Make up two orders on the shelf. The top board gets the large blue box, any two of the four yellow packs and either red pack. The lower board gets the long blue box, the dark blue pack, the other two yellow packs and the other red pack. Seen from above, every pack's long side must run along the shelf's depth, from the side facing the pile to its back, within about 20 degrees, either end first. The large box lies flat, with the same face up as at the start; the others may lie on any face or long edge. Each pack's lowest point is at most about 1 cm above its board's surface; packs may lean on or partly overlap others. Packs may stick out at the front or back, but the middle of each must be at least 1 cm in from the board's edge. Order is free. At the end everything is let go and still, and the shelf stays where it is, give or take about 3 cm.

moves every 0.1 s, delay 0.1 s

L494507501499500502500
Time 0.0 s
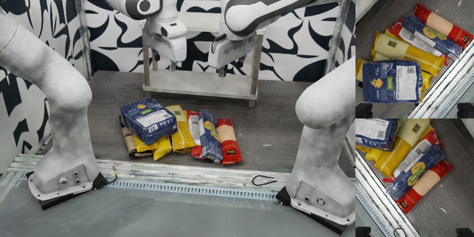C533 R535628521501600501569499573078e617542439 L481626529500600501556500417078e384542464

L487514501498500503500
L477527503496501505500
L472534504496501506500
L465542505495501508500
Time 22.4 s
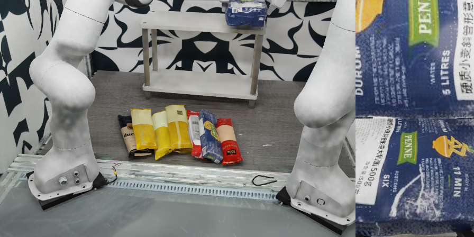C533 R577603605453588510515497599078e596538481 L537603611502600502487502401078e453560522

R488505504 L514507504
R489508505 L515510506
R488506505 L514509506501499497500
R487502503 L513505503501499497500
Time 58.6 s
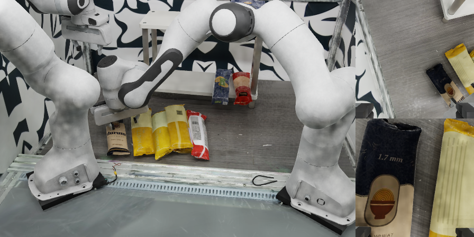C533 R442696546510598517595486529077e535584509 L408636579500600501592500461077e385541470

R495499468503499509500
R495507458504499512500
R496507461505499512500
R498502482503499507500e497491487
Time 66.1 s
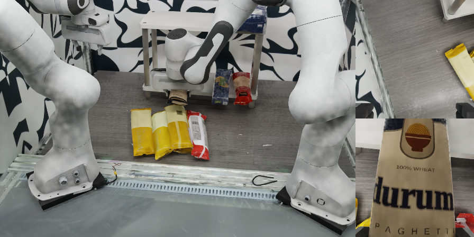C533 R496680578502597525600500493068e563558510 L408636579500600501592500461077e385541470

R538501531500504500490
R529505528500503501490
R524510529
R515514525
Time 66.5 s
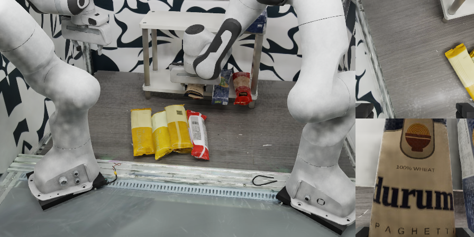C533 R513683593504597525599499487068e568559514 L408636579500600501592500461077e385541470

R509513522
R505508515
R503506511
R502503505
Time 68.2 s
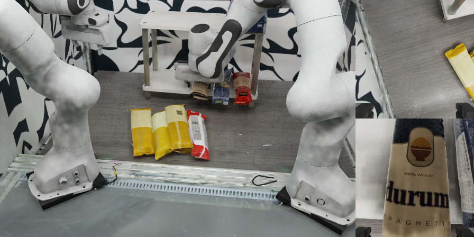C533 R515682599503597526599500487078e569561516 L408636579500600501592500461077e385541470

R486479454497496500500
R476487450496495499500
R461505454496495500483
R454514463497496500483
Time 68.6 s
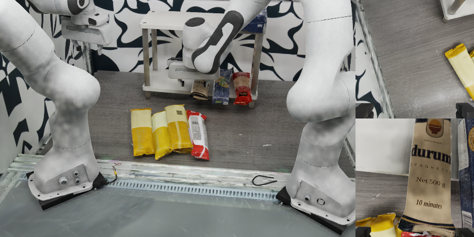C533 R506673581501597523600500494071e569553507 L408636579500600501592500461077e385541470

R451522471498496500500
R449524472498496499507
R449521473498496499500
R450521472497496499500
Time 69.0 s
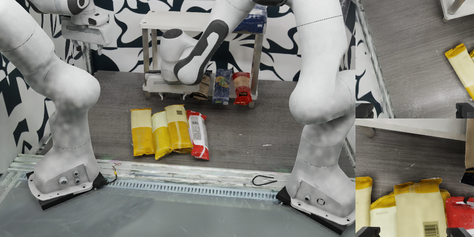C533 R485681567499598520600500501060e560558507 L408636579500600501592500461077e385541470

R451521473497496499518
R451522473498496500518e468524500
R455519476498496500509e470523497
R460517478498497499500
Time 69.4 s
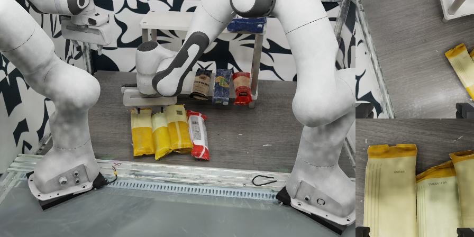C533 R464689555498599516600501508079e549567509 L408636579500600501592500461077e385541470

R470514485498498499500
R476512488499498499500
R484510490
R487507492499499499500
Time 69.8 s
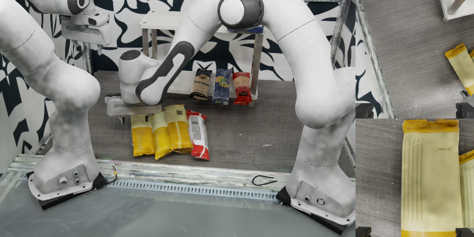C533 R451693548498599514599500512077e541574507 L408636579500600501592500461077e385541470

R494505497
R499504499
R502503499
R502502499
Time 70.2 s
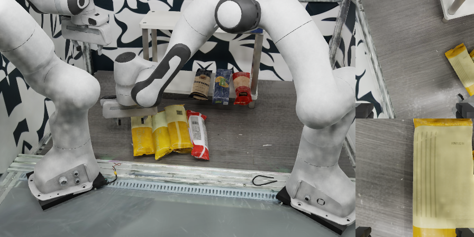C533 R448694547498599514599500513077e539576507 L408636579500600501592500461077e385541470

R502502499
R501502499
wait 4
R499503499
R499506499500501500500
R498507499
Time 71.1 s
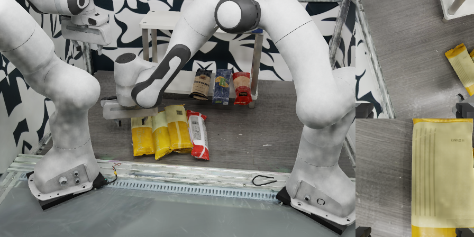C533 R449696546499599513599500512077e539576507 L408636579500600501592500461077e385541470

R498506500
R498506500
R499506500501501501500
R499507500
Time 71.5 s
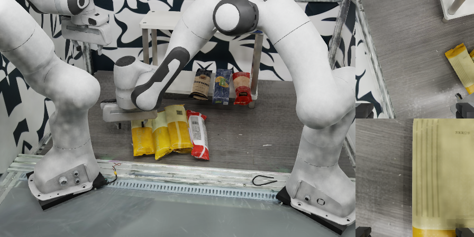C533 R448698546499599513599500512077e538578508 L408636579500600501592500461077e385541470

R499507500
R499507500
R499507501
R499507501
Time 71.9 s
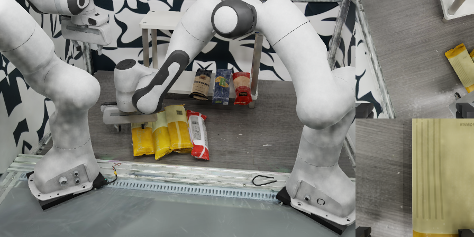C533 R448701546498599513599500511077e537579508 L408636579500600501592500461077e385541470

R499509501
R500500500
hold
hold
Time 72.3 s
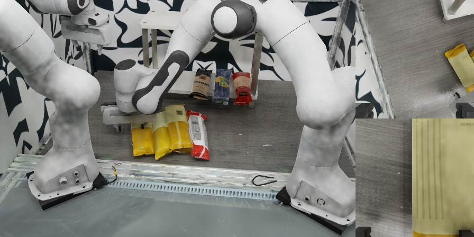C533 R448701546498599513599500511077e537580508 L408636579500600501592500461077e385541470

hold
R501503499
R501504499
R495504499
R490504498
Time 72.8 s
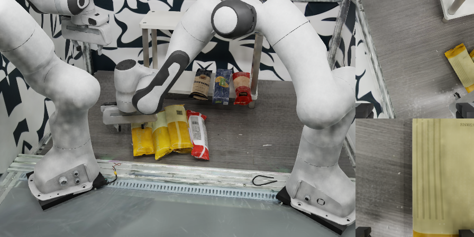C533 R448701546498599514599501511077e536580508 L408636579500600501592500461077e385541470

R483504498
R481504497
R483504497
R484504497
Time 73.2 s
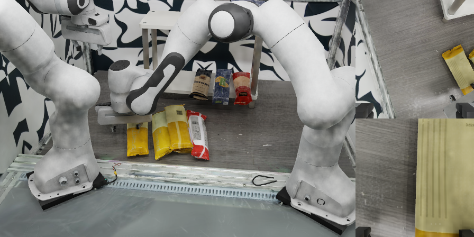C533 R443701545498599514599500511078e534582507 L408636579500600501592500461077e385541470

R489497498
R494489499
R506490491501499494500
R515493484504499489500
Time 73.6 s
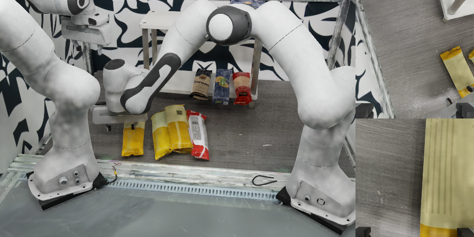C533 R440699544499599514599499511078e533584506 L408636579500600501592500461077e385541470

R516497478506498487500
R515498479506498488500
R517497483506499488500
R516496483506499489500
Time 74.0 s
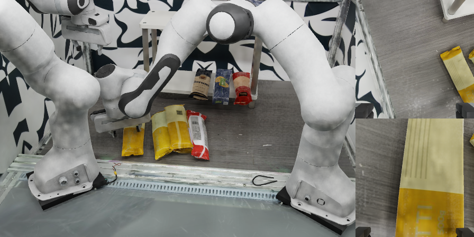C533 R446698536516596521597481513078e531580500 L408636579500600501592500461077e385541470

R509497489504499493500
R502498498
R500499505
R500499503
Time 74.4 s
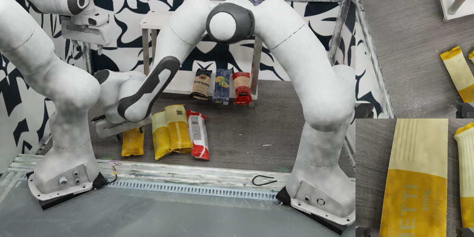C533 R450697532524594525595472513078e530578496 L408636579500600501592500461077e385541470

R499499499
hold
hold
hold
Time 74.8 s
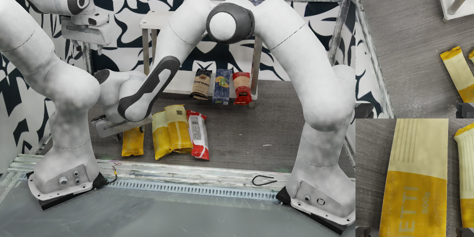C533 R449697532524594525595472514078e530578496 L408636579500600501592500461077e385541470

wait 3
R500502502500503500500
R500504504500507500500
R499505504500506500500
R499506503
R501507501500502500500
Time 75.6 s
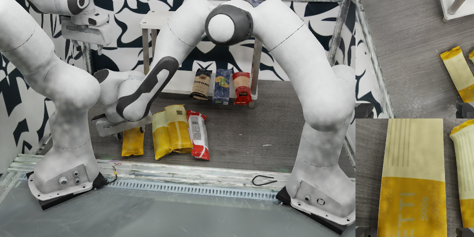C533 R450698534526594524596472507078e530579497 L408636579500600501592500461077e385541470

R501506501
R502505501500501501500
R504503500
R505503500500500502500
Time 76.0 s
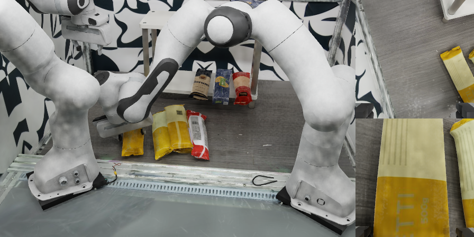C533 R450700534526594524596472505078e529580497 L408636579500600501592500461077e385541470

R504504500500499506500
R504504501499499510500
R505506500499499513500
R504505501499499513500
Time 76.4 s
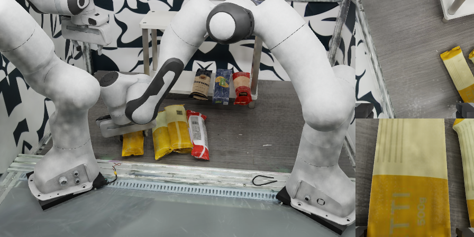C533 R452702534516596523598482506078e531578498 L408636579500600501592500461077e385541470

R503505500500499512500
R503505500499500512500
R502504500500500507500
R502503500
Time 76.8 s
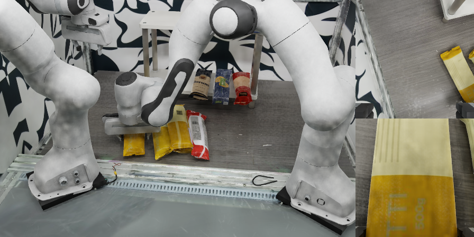C533 R452704535499597523600499507079e534575500 L408636579500600501592500461077e385541470

hold
hold
R499501500500500501460
R499501500500500501460
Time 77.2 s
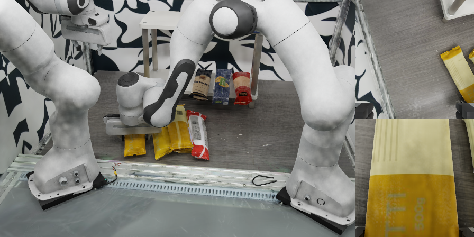C533 R453704534499597523600500507078e534575500 L408636579500600501592500461077e385541470

R500501500500500500460
R500501500500500500460
R500501500500500500460
hold
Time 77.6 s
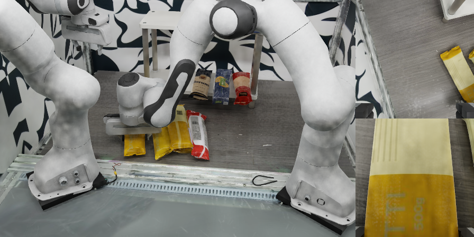C533 R452704534498597523600500507076e534575500 L408636579500600501592500461077e385541470

R500493500
R500484500
R500470500
R501459500
R501454500
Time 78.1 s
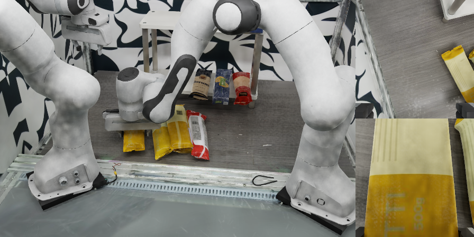C533 R452697534498597523600500507076e537571499 L408636579500600501592500461077e385541470

R501454500
R501464500
R502474500
R502490499
